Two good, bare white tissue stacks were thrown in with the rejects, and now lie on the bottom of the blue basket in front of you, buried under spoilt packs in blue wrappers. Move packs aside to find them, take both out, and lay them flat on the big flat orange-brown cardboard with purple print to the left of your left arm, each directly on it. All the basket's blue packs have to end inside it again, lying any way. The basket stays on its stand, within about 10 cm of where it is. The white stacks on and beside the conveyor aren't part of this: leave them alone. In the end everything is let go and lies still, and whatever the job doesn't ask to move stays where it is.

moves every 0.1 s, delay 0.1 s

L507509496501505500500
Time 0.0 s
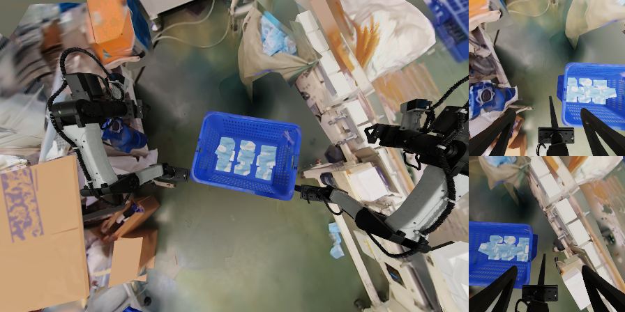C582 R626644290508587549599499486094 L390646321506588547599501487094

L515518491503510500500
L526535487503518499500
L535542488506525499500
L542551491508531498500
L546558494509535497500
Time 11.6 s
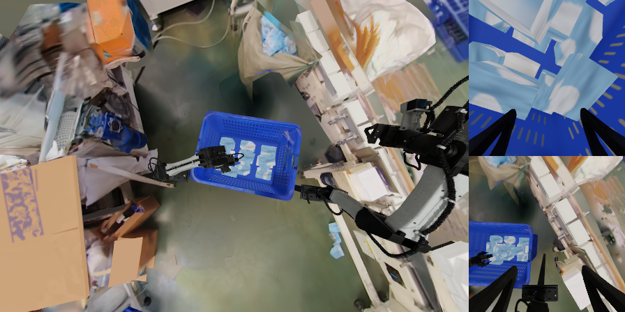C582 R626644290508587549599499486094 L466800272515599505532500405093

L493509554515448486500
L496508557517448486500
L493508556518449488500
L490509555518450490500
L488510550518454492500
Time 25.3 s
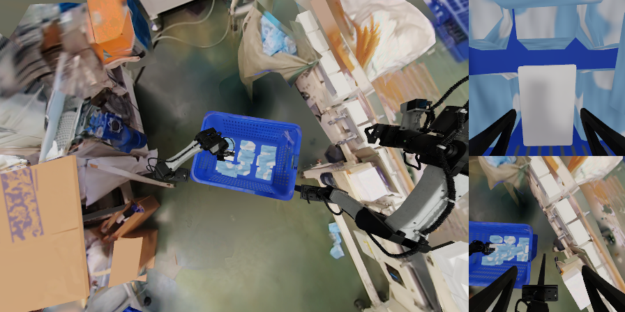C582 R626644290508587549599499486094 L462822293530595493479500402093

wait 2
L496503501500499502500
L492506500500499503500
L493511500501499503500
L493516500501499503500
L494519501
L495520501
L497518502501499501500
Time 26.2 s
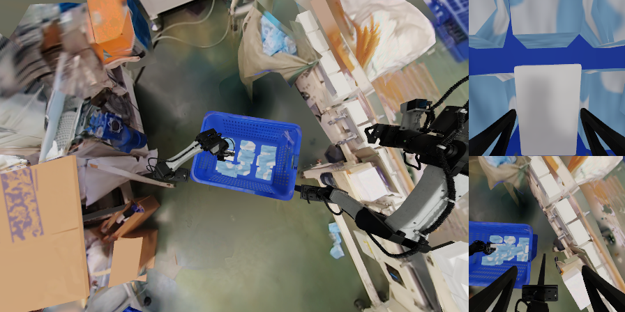C582 R626644290508587549599499486094 L463826293530595494479501402093

L497516501
L496512501501499501460
L496507502500499502460
L495505501500499502467
L495504501500499502467
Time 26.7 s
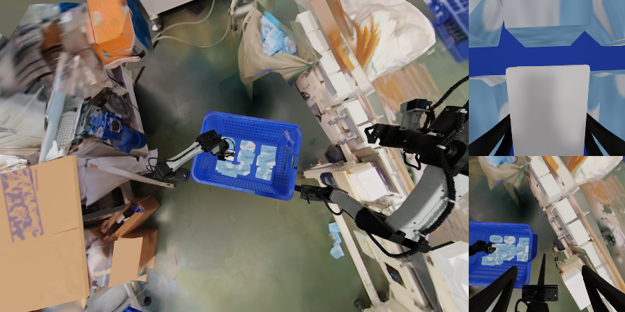C582 R626644290508587549599499486094 L463830293531595494479501402083

L495504501501499502468
L501495506501499501490
L507486511502499500490
L507480510
L508474510503499499490
L510461512503499498490
L513452513503499497490
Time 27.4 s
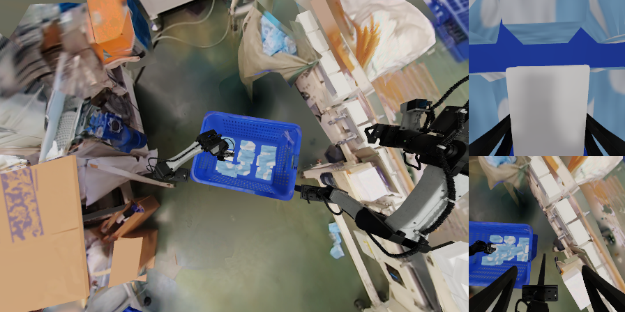C582 R626644290508587549599499486094 L461828292529596494479500402083

L517438515504499495490
L519429517505499494490
L516426515504499495490
L513427513504499496490
L510436512503499496490
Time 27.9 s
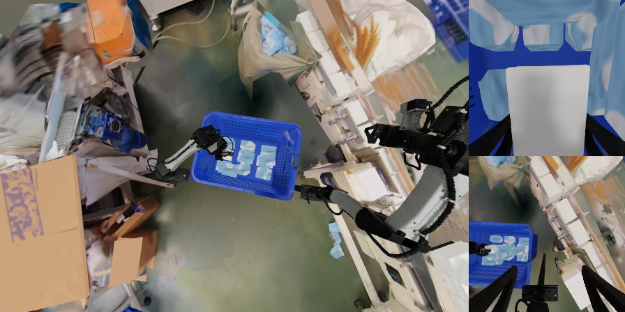C582 R626644290508587549599499486094 L460810292528596494479500402083

L506444509502498498490
L502462506
L497476501499498501490
L496486501
L497488501
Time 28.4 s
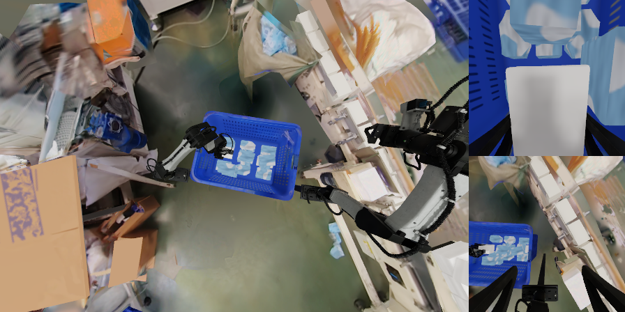C582 R626644290508587549599499486094 L462794293531595496479502402083

L500488504
L502487505
L503487506
L503487506
L504488506
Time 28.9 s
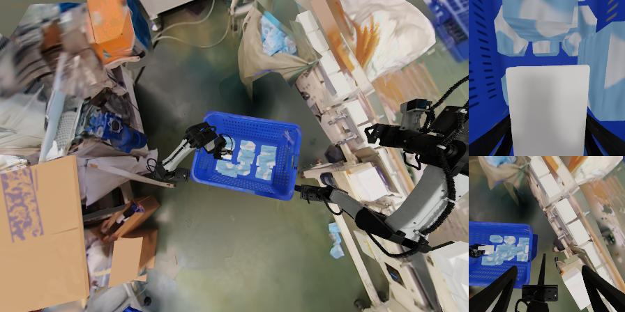C582 R626644290508587549599499486094 L461793292529596495479501402083

L503492505
L500497503
hold
L498501499
hold
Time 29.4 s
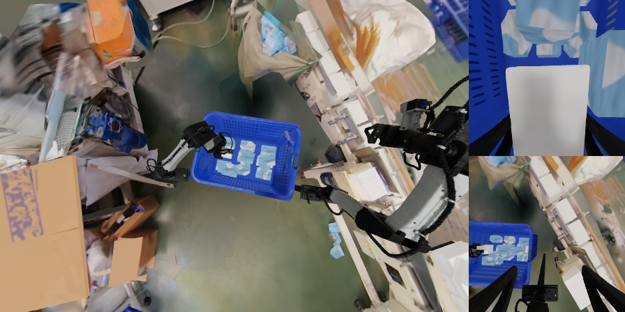C582 R626644290508587549599499486094 L462791294530595496481501402083

hold
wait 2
L500487501
L499474501500499500490
L498452504501497499490
L497438507501495498490
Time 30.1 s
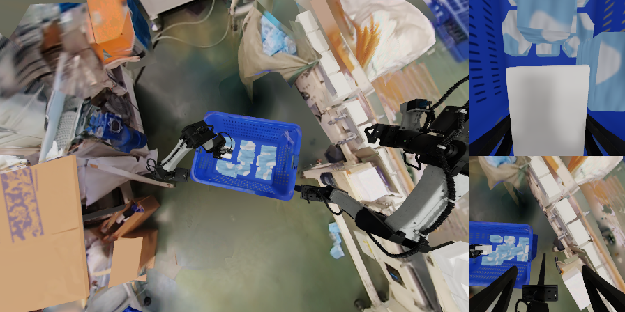C582 R626644290508587549599499486094 L461786293529595495482501402083

L493427510500493498490
L490423511499491499490
L484422510498488500490
L478424507497486501490
L471427507495483501490
